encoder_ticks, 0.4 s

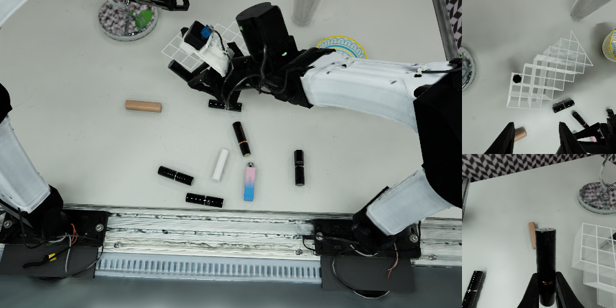R joints 41 90 50 3 -30 -18, 268 35 129, 21 82 -54, 96 -27 -3, 19. L joints -28 104 104 -63 10 -9, 378 79 210, 31 -35 -89, -40 -89 21, 47. Camera -118 -41 699, 38 1 -92, 4 -100 1
2511,3077,2619,2079,1711,1839,19,1734,3234,3227,1331,2157,1950,47

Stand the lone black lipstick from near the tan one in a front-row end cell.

2464,3023,2569,2222,1632,1871,5,1757,3065,3064,1370,2332,1934,47
